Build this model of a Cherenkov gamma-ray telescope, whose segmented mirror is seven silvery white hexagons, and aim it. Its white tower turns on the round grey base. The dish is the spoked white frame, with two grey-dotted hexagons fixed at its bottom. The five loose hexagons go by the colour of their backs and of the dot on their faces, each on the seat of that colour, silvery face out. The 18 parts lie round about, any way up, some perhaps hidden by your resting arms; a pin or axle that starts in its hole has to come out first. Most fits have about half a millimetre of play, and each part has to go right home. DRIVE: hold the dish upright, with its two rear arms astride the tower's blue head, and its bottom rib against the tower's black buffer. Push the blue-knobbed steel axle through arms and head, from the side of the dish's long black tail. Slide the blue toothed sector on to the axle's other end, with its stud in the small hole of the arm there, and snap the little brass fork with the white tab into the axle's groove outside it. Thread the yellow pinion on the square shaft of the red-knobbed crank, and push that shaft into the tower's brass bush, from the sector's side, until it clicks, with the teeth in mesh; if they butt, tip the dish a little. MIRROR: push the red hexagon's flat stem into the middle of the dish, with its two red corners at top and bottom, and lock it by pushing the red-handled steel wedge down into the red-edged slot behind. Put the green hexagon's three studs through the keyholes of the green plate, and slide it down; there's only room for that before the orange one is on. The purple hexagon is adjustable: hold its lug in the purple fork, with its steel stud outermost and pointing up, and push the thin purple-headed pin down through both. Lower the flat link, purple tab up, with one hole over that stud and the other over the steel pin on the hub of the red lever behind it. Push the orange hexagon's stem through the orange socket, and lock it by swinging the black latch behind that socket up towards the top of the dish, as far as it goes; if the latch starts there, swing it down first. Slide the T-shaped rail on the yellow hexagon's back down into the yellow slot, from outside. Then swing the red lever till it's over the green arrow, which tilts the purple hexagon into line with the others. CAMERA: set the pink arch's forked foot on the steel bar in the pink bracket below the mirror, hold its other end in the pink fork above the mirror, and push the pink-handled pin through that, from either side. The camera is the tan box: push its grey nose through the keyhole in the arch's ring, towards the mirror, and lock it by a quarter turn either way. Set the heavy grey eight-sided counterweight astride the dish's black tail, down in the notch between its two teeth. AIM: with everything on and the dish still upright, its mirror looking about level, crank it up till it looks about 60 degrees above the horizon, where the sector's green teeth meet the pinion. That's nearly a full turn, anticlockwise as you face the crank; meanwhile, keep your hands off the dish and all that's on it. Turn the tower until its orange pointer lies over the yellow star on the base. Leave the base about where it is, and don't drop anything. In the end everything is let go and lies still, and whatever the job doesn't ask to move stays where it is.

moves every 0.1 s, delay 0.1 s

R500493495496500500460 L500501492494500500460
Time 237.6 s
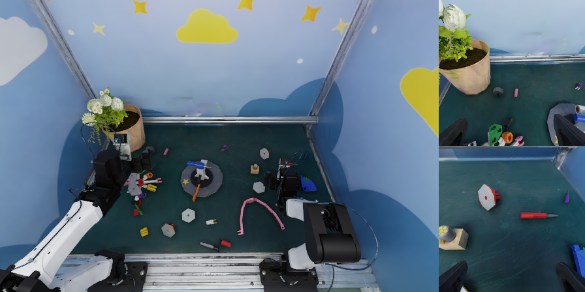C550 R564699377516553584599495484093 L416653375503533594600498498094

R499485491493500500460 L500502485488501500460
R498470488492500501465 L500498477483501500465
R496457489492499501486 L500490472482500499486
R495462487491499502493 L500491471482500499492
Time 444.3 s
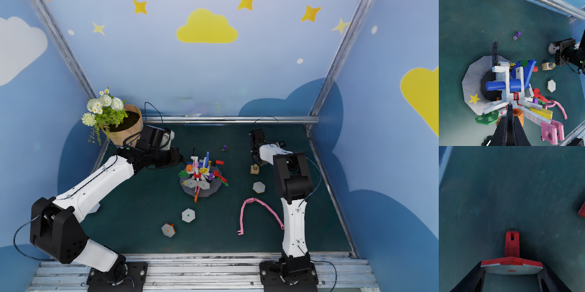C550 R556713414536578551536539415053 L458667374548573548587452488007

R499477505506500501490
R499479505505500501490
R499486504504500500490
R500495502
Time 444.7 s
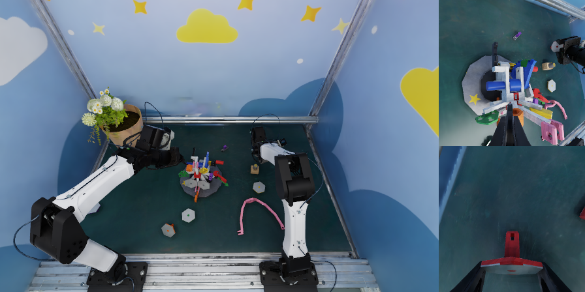C550 R556707415535576555536543417053 L458667374548573548587452488007

hold
hold
hold
hold
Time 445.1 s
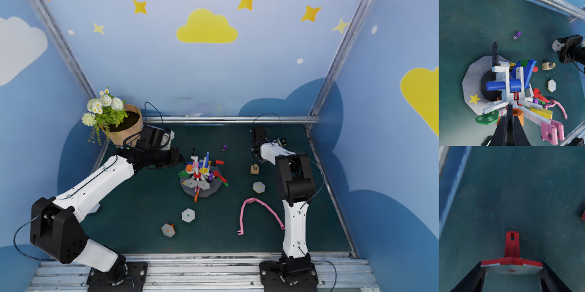C550 R556706415535575556536544418053 L458667374548573548587452487007

R501502499
R501502499
R501503499
R501503499
R500503499
R500503499
R499494489497499498490 L501499500500501495495
R497485480495497496490 L502498500500503491495
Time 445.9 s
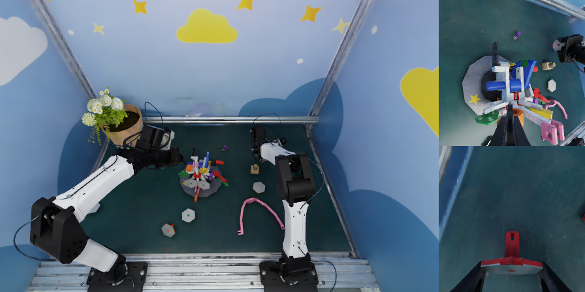C550 R556706416536575556536544418053 L458667374548573548587452487007

R491474464494495492490 L502497500501505484495
R483462454495493490490 L502497500501507478495
R476460448496491488490 L502497499502507476495
R475464446496490487490 L502497499503507476495
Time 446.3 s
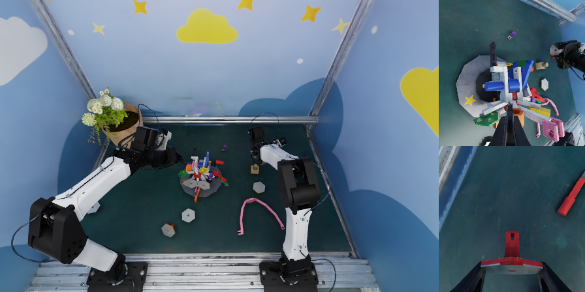C550 R551696404538573556545539419053 L456668375560566545578439485007

R476472444495490486490 L501497499503507477495
R476477444495490485490 L499497500503506477495
R474480444496490485490 L499497500503506477495
R472481445498489485490 L500496500503506477495
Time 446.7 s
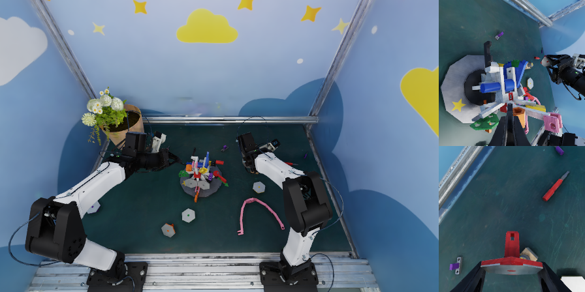C550 R541687390539570560558533425053 L454670376573554542565426483007

R471483446499489484490 L500499500502506478495
R471484447500489484490 L499501500501505479495
R469487450502490485490 L499504499501504482495
R468489451503490485490 L499506498500502486495
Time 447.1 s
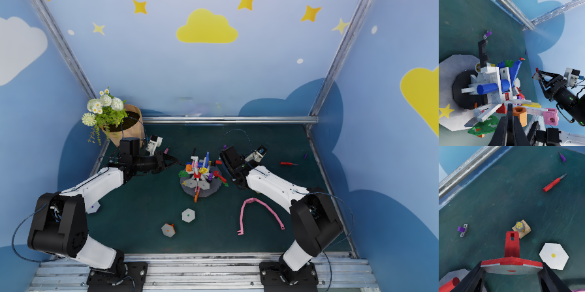C550 R527680375536564568574525437053 L453672376584538539548414481007

R465493453504490486490 L500503498500501492495
R463495455505489487490 L500501498500500496495
R460498459506489488490
R458501463506488488490
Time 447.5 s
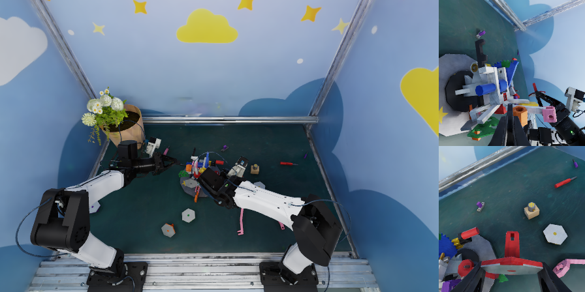C550 R508676358529555578587518455053 L452673376587531538540410481007

R455507469506488487490 L500501498500499498514
R450509473506488488490 L500501498500499498513
R446511480507488490490 L499500499500499499510
R442514485507488492490 L500497500
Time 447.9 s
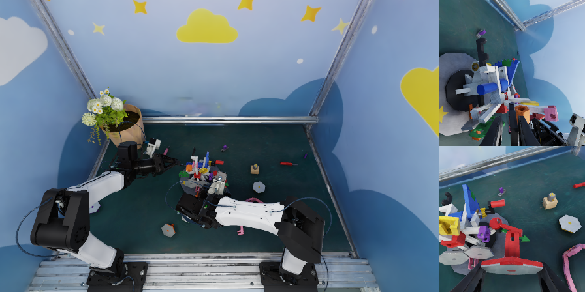C550 R493679349521549584595511470053 L452674376587531538540410482019

R441519497506489493490 L495495497500501499500
R439522506506489493490 L490495493
R454518516505492494490 L479492486500502500500
R470514522504495495490 L469490481500502502500
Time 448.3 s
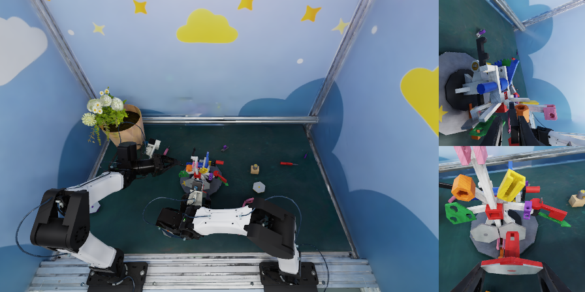C550 R472687348512544589599505485053 L450674375588530538539409483019

R488506523502498497490 L470488478505502504500
R497501524 L475489478508503507500
R500501517 L480491477516505512500
R498503508 L480494475522506517500
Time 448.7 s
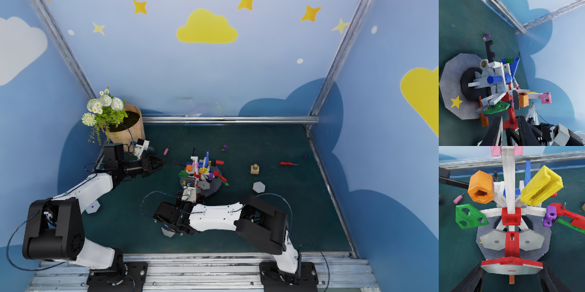C550 R470688353511542590599504486053 L441671372586532541543412478019

R498505502 L479494474528507522500
R499506500 L479497474531507525500
R500506500 L479500475532507528500
R500506500 L479504476531506530500
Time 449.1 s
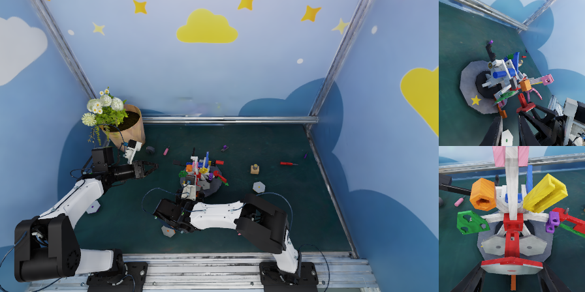C550 R470687355511541590599504486053 L434668366582535546555431453019

R500506500 L479505478529506531500
R500506500 L480505478528506531500
R500505500 L481507481524506529500
R500503500 L483509482521506527500
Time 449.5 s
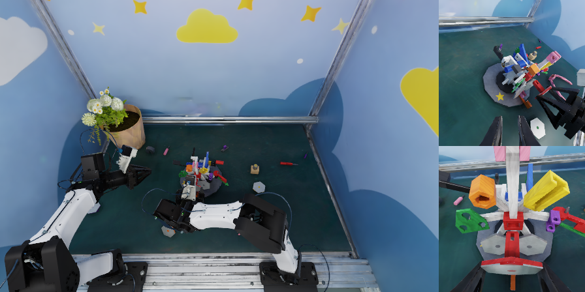C550 R470688355511541590599503486053 L428668361574540554567466433019

L487511484516505522500
L489513485512504518500
L492514488508503513500
L494514491505501510500
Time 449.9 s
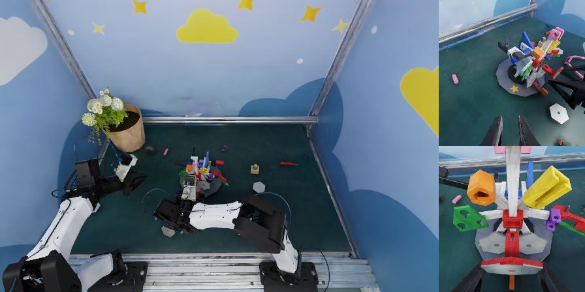C550 R470689355511542590599502487053 L424670357569544558567492427019

L496511493502501507500
L497505495501500505500
L497500497502500504500
L498500497
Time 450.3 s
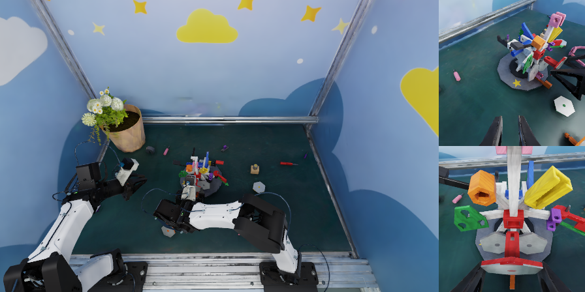C550 R470689355511542590599502487053 L424673356567546558566497425019

L498500497
L498500497
L498500497
L499502497
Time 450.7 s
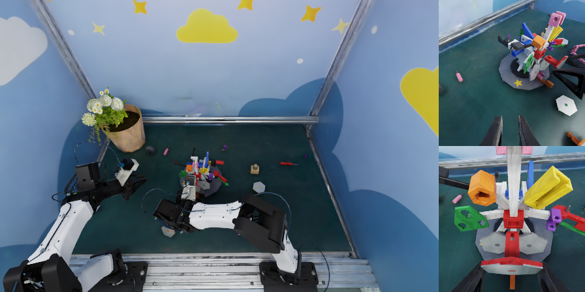C550 R470689355511542590599502487053 L423673356566546559566500425019

L499502498
L500502498
hold
hold
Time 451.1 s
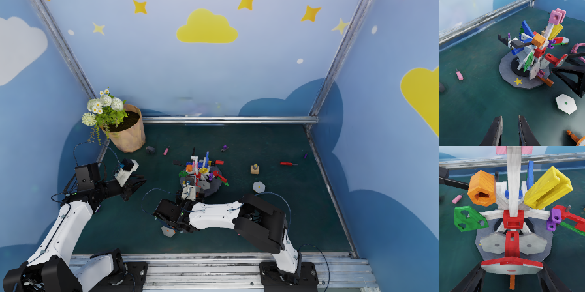C550 R470689355511542590599502487053 L423673355566547559567500426019

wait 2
R500501502
R501501503500500499490
R501501504
R500500505
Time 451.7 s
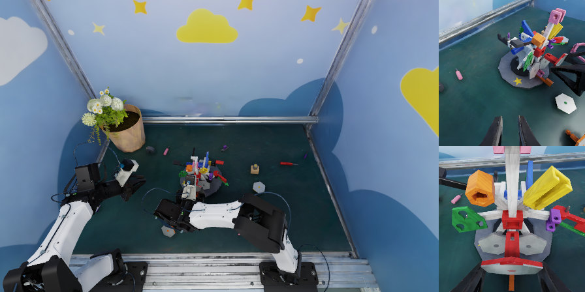C550 R470689355512542590599502486053 L423673355566547559567500426019

R499500505
R498500505
R498500504
R498500504
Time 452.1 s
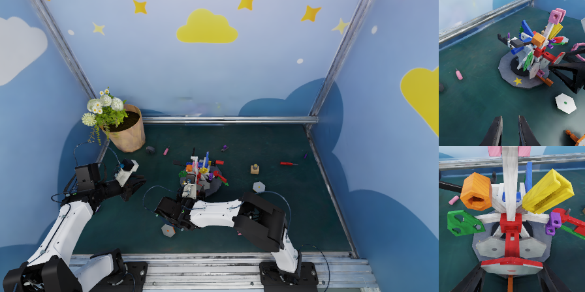C550 R471689357513542590599501486053 L423673355566547559567500426019

R498499504
R498499505
R499499505
R498500505
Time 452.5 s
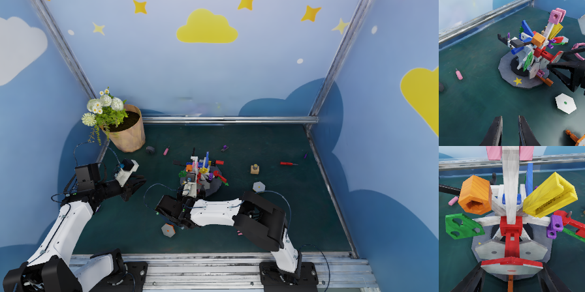C550 R471689358513542590599501486053 L423673355566547559567500426019

R499500504
R499500505
R500500503
hold
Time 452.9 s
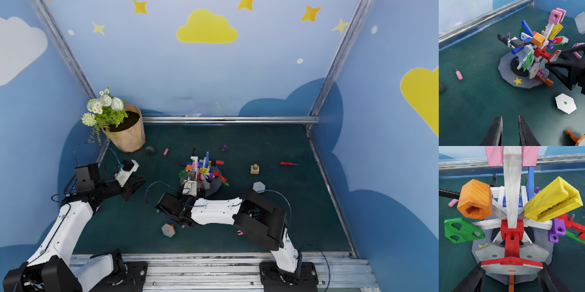C550 R471689359512542590599501486053 L423673355566547559567500426019

hold
hold
hold
hold
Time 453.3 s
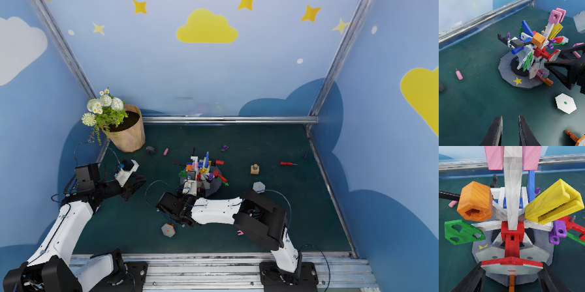C550 R471689360512542590599501486053 L423673355566547559567500426019

hold
hold
hold
hold
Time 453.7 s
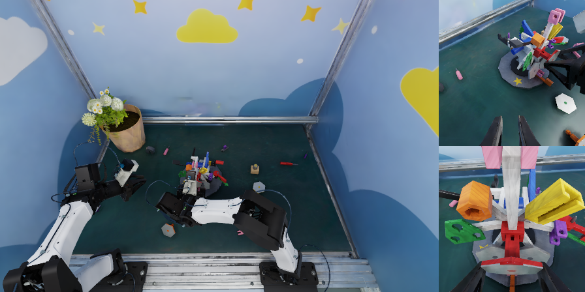C550 R470689360512542590599502487053 L423673355566547559567500426019

hold
R501500503
R500500506
R500500508
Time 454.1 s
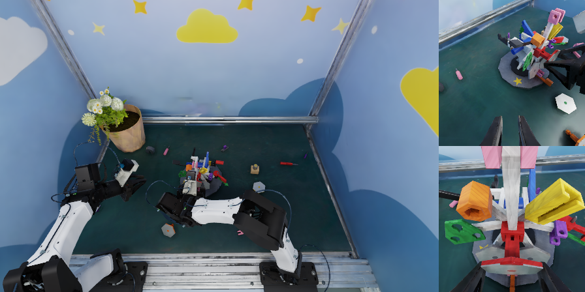C550 R471689360512542590599502487053 L423673355566547559567500426019

R500500510
R500500509
R501500510
R500501507
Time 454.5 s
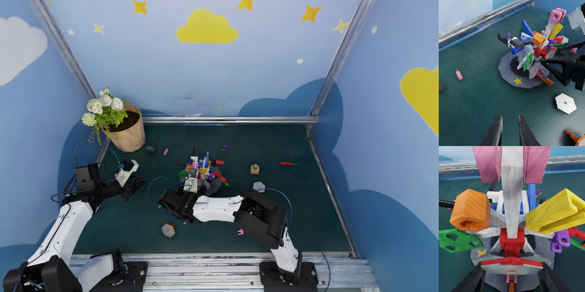C550 R471689363512542590599501486053 L423673355566547559567500426019

R500501504
R500501502
hold
hold
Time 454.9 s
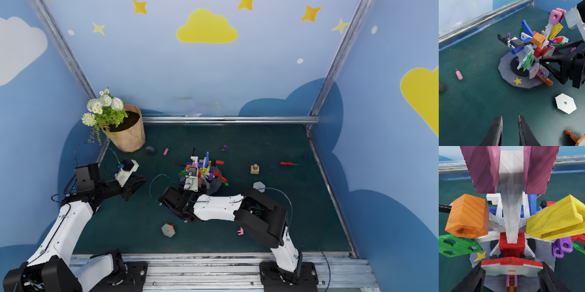C550 R471689364511542590599501487053 L423673355566547559567500426019

hold
R500501501500500500514
R500501501500500500509
R500501501500500500508
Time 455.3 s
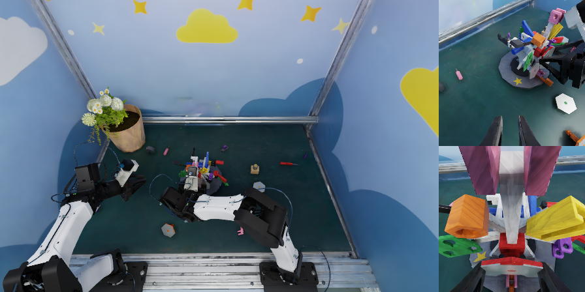C550 R471689364511542590599502487063 L423673355566547559567500426019

hold
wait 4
R500500496
R501498492500501499500
R499494485
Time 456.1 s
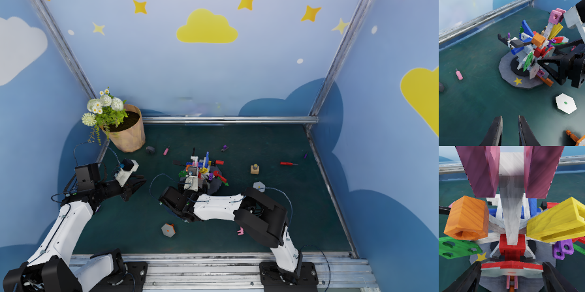C550 R471689364511542590599502487063 L423673355566547559567500426019

R499489479
R495486484504501506500
R492483492508502513500
R494482501512504521500
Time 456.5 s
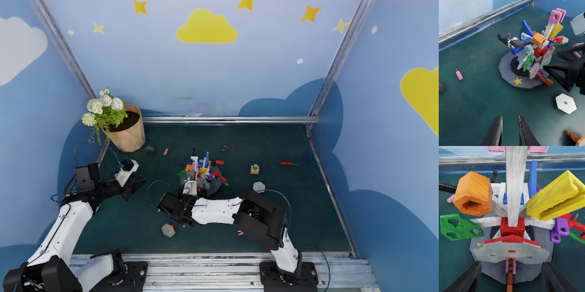C550 R470690359511543589599500488063 L423673355566547559567500426019

R496482503515504526500
R496481503516504528460
R494477503517504530460
R494476503516504530460
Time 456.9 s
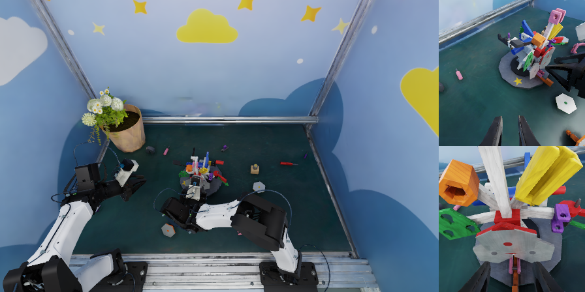C550 R471694359506535593597518486024 L423673355566547559567500426019

R496478502515504528477
R497481501512504523490
R497485500509504518500
R496486500507503513500
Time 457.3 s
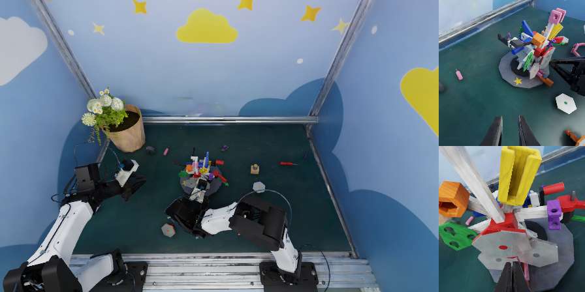C550 R472693360503527596592536487000 L423673355566547559567500426019

R497490499505502509500
R498493504503501505500
R499494508502500504500
R499496508
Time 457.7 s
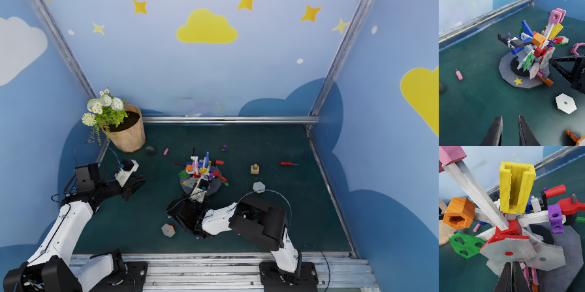C550 R471691360503524597589543487000 L423673355566547559567500426019

R499496508
R498498507
R498498507
R498498508
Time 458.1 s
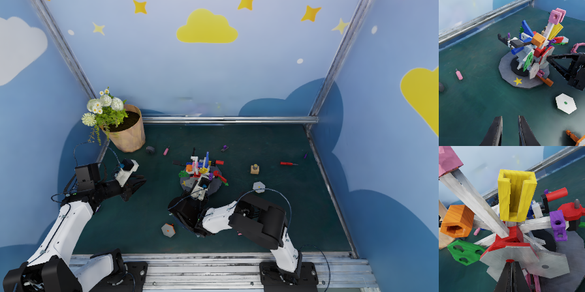C550 R471690363503523597589545487000 L423673355566547559567500426019

R498498508
R497498508
R497497508
R497497508
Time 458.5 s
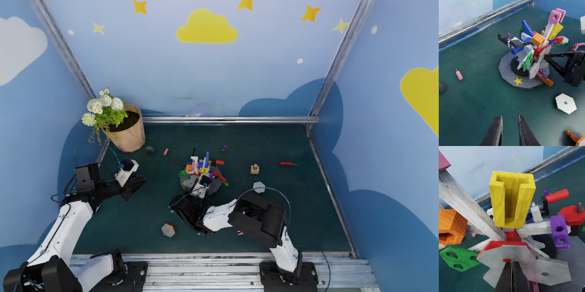C550 R472691365503523597589544487000 L423673355566547559567500426019

R497495506
R496495504
R496496504
R497496504
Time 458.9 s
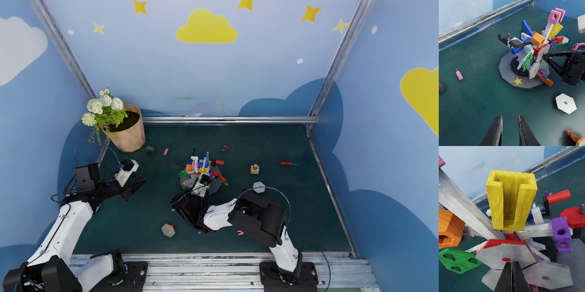C550 R472691366503523597589543487000 L423673355566547559567500426019

R497496504
R497496504
R497496504
R498496503
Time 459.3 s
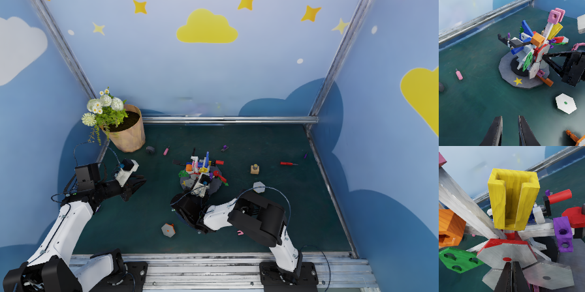C550 R472691366502523597589544488000 L423673355566547559567500426019

R498496503
R499496503
R499496503
R499496503
